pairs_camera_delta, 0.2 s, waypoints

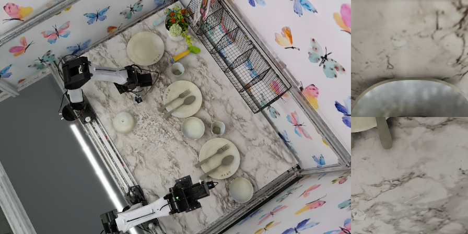R 65 319 1214, 23 14 96, 34 92 -22, 89. L -249 -183 1497, -23 -14 96, -86 50 -13, 90. Camera 1445, 0 -23 -97

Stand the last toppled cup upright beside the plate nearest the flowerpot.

R: position x=+0 y=+0 z=+0 rotation rx=+0.1 ry=+0.1 rz=+0.0 grip=+1 | L: position x=-5 y=-2 z=+6 rotation rx=+0.0 ry=+0.0 rz=-0.6 grip=-10
